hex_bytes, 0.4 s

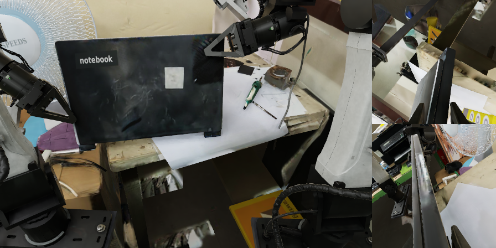R 58 243 509, -94 34 -11, 6 46 88, 32. L -239 355 409, 71 70 -9, -40 50 77, 29. Camera 439, 2 67 74, 100 -3 0

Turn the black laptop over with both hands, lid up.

7DC9DD8827BB8B8AEEB2377C93D8758AC5F6572B2A
